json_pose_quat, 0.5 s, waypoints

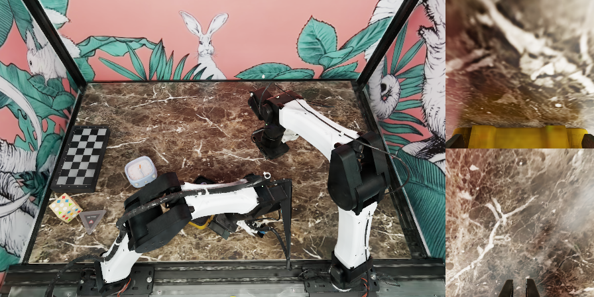R 350 -128 82, 2 0 -100, -88 -47 -1, 11. L 180 17 28, 22 37 -90, -87 49 -1, 95. Camera -83 20 836, 52 -1 -85, -1 -100 0
{"right": {"position": [0.350, -0.128, 0.082], "rotation": [0.004, -0.859, 0.513, -0.007], "gripper": 0.011}, "left": {"position": [0.180, 0.017, 0.028], "rotation": [0.193, -0.492, 0.842, 0.107], "gripper": 0.095}}

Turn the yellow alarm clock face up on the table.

{"right": {"position": [0.350, -0.128, 0.083]}, "left": {"position": [0.185, 0.016, 0.024], "rotation": [0.194, -0.490, 0.844, 0.100], "gripper": 0.096}}
